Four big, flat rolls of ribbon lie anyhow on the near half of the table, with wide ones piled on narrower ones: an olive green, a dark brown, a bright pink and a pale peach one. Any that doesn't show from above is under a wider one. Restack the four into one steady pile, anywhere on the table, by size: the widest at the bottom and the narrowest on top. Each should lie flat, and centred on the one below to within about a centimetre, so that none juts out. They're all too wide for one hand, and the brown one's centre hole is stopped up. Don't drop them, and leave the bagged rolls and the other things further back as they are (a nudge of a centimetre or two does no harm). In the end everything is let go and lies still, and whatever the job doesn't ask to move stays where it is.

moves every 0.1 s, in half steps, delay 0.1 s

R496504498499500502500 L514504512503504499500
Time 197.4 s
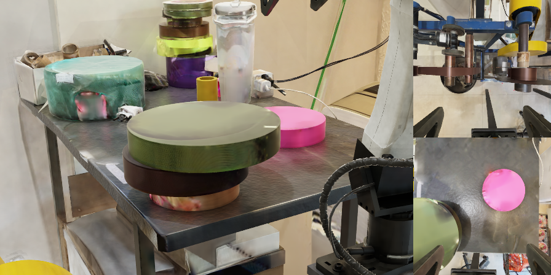C519 R531526479478589539586499551094 L361526385478590539588501547094

R494510495499502506500 L529506522507510499500
R489516490495502509500 L549510537513518498500
R487516486495504513500 L562504546517522498500
R483510484498504517500 L572498551524528497500
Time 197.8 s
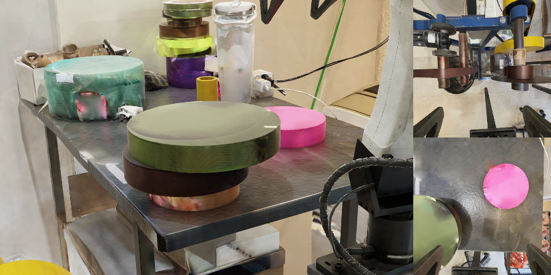C519 R531531478478591535586501551094 L366531389483591539592500539094

R482508482499504520500 L579494557527530496500
R483500484501504516500 L560490545523524494500
R482502486500504518500 L561490548523526494500
R482504486497504519500 L566492550526530493500
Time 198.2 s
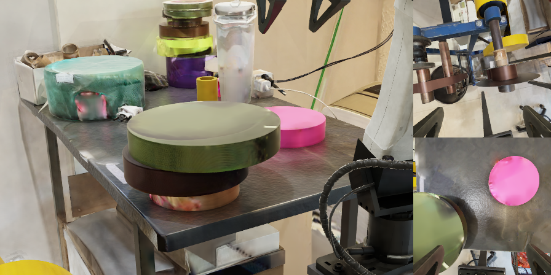C519 R530534475474591532587507549094 L376533396491588547597496526094

R486504488498504517500 L562492541522528493500
R484504487498504517500 L568490542524532492500
R485506485497504519500 L572488549528536494500
R487502486498504517500 L565490541523532494500
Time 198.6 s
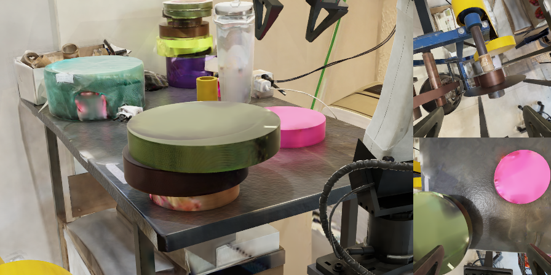C519 R528538473470591529587514547094 L385537402501586552599492511094

R487502486497504519500 L567492544524536492500
R487504486494506520500 L569492550526540493500
R487504486495506518500 L564496542523538494500
R485504485495506518500 L571498546524542492500
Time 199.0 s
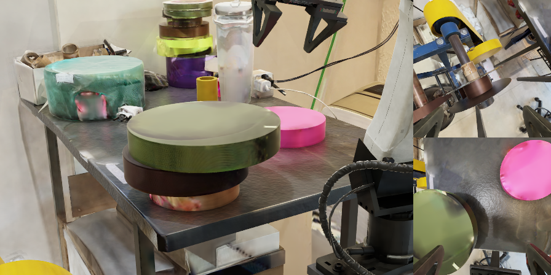C519 R527541471466591525587520545094 L394539407513582556599488495094

R483506484494504520500 L572502551524544492500
R487502486497504519500 L564500545522540493500
R487504486494504520500 L570506548521542491500
R485506485494506520500 L575506551523546490500
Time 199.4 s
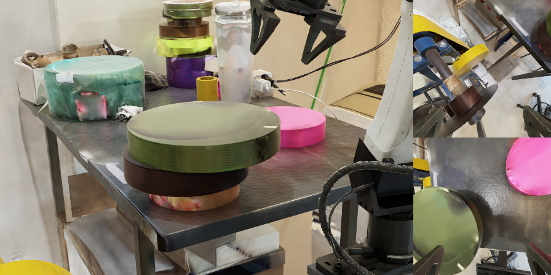C519 R526543469462590521587526542094 L402542412523578558597486480094

R484504487495504518500 L566504542521540491500
R485504485494504520500 L572506544523544491500
R483504484494506520500 L575506546525546491500
R487502486495506518500 L565502539523542491500
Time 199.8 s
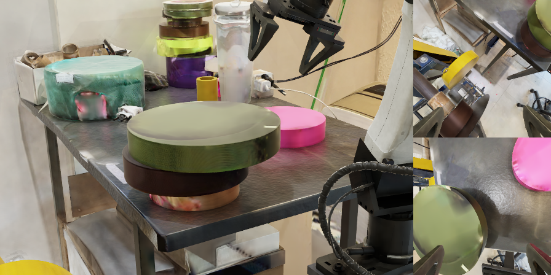C519 R525546468458589518586533539094 L410545418536574557591484463094

R485504485494504520500 L571508537523544490500
R483506484493506521500 L576508540524546488500
R487504486495504518500 L568504533522540489500
R483504484494504520500 L572510535522544489500
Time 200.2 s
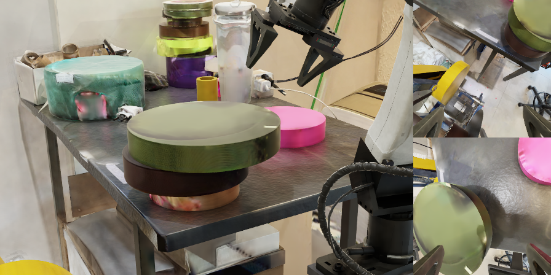C519 R523550465453587514585540535094 L421550424550569553581484444094

R482504486494504520500 L574512535523546490500
R487502486495504518500 L567508528521540491500
R485504485494506520500 L571504533523544490500
R485504485493506521500 L575496542529546488500
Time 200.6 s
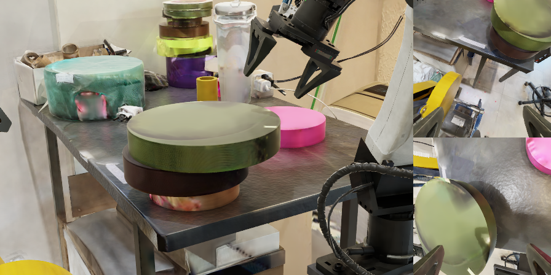C519 R522553463449585511583546531094 L429555428560564547571485431094

R485502485495504518500 L563488535526540489500
R484502487493504517500 L568492538529542488500
R482504486494504520500 L571490537530544486500
R485502485495504518500 L564486533527538487500
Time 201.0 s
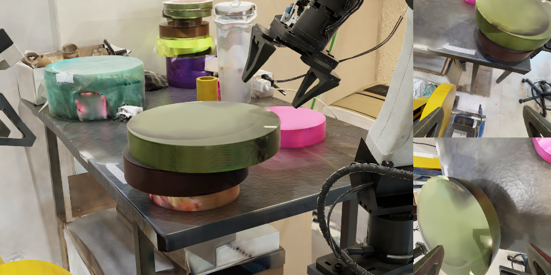C519 R521556461445583508581551527094 L437560433569560540558487419094

R486504484493504517500 L567500531524540488500
R484502487494504520500 L571506528525540486500
R486502488495504518500 L560498527524536488500
R487504486495504518500 L562506524523536487500
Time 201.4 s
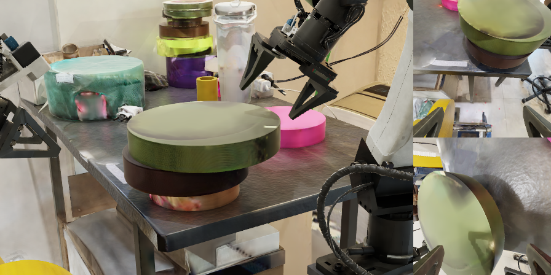C519 R520559459442581506580556524094 L444566436576556533546490412094

R486500488496504516500 L559504522520534488500
R486500488496504516500 L558504523521532486500
R487496491497504514500 L546498515515526488500
R489494492498502512500 L540496510515524490500
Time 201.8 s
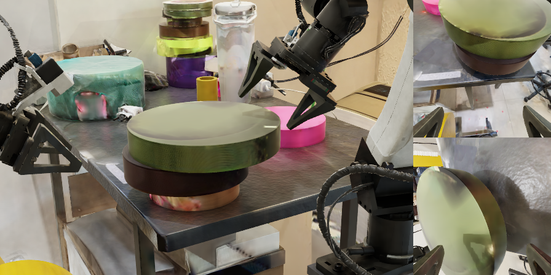C519 R519562458438579504578560521094 L452572439581553525534493406094

R489494492498502512500 L535492511513520489500
R489496490499502511500 L536492510513520489500
R490496488499502511500 L535496507510518489500
R489492490499502511500 L533496506509518491500
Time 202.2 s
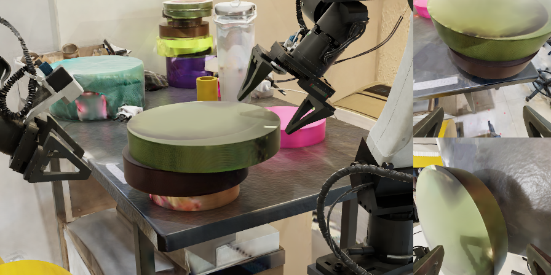C519 R519563457437578504577561519094 L454574440583552522529495404094

R490490493499500511500 L528490508509516491500
R491492491500500509500 L525490504507514490500
R492494489498500508500 L524494501505514491500
R492496489496500507500 L527498501503514490500
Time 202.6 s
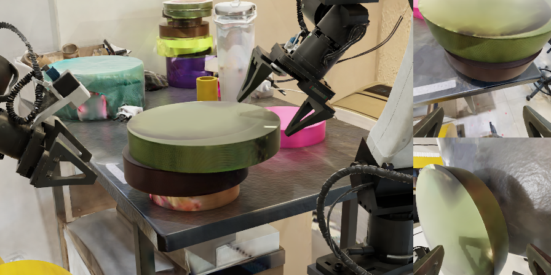C519 R518564457437577504577562518094 L456576441583551521526497404094

R492494489498498508500 L524496501502512492500
R491492491498498508500 L521490499505512491500
R493492492499500506500 L518484500505510491500
R493492492499500506500 L516482499505510491500
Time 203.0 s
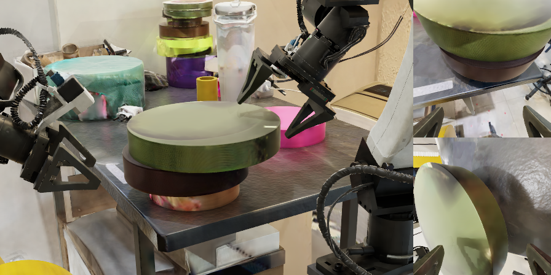C519 R518564457437577504577562518094 L457577441583552519525496403094

R493490492499500506500 L516482499505510491500
R494492495499500506500 L516482499505510491500
R496492495 L513486500504508493500
R497496496 L510494498500506496500
R497498496 L506500497
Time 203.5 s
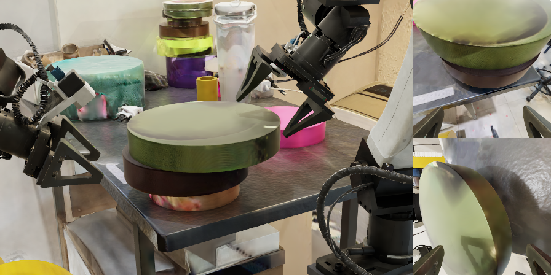C519 R518563456435576503575564518094 L459575442586549518522498402094

hold
hold
hold
L498502499
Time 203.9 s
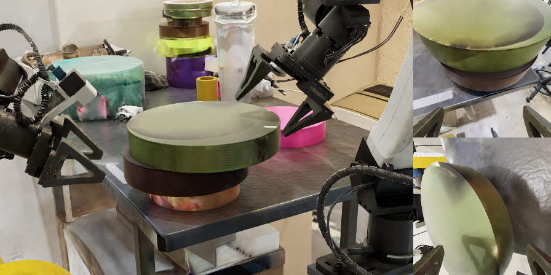C519 R517563456434575504575564517094 L459575441586548517520498402094

hold
hold
hold
R483508493501498494500 L518498500498496504500
R470512489503498490500 L533494502499494506500
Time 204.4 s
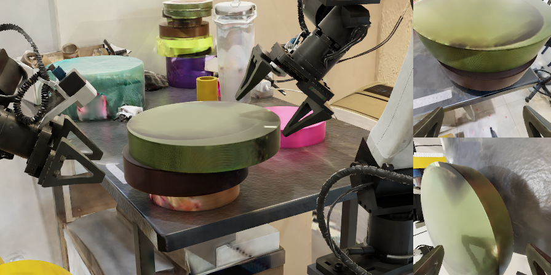C519 R517563456434575503575564517094 L459575441586548516520497402094

R463514489505500487500 L542492502500492509500
R472512501507506486500 L538488509500490509500
R477508510508508489500 L525484517503488508500
R478504511505508494500 L512480524505486507500
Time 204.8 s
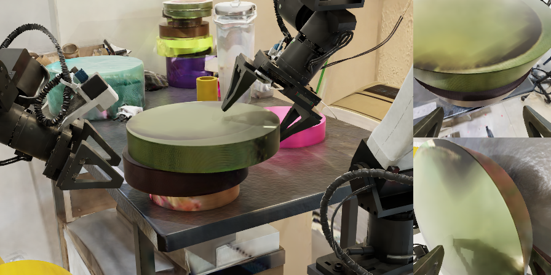C519 R512566452440580501579558519094 L467576438585551513519494402094

R479500509506506497500 L501482523506486505500
R479498509507504499500 L498484521505488503500
R477498510508502497500 L496484521506490501500
R475496509508502497500 L495482518508492502500
